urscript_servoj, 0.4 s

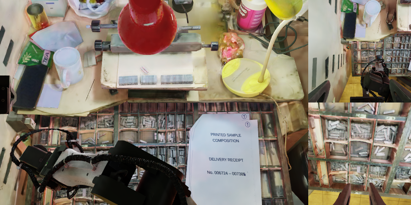R joints 66 132 88 -38 13 60, 217 163 -41, 26 4 -97, 9 -100 -2, 28. L joints 12 77 98 -85 5 11, 273 271 310, 45 0 -89, 0 -100 0, 94. Camera -36 -48 824, 49 -1 -87, -1 -100 0
servoj([1.1500, 2.2999, 1.5299, -0.6560, 0.2207, 1.0485]) # right
rq_move(180) # right
servoj([0.2078, 1.3486, 1.7137, -1.4757, 0.0906, 0.1854]) # left
rq_move(0) # left

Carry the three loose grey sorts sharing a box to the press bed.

servoj([1.1753, 2.4947, 1.6047, -0.6614, 0.1689, 1.1478]) # right
rq_move(179) # right
